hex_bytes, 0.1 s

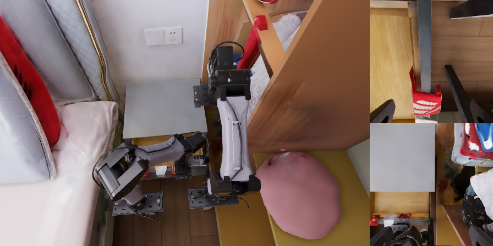R 87 569 399, -5 89 45, 100 1 9, 92. L -23 889 242, 0 100 -5, 11 -5 -99, 91. Camera 903, -1 88 47, 100 2 0

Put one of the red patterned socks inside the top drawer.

8008008008008008000007CA7E68028097FE7FD009
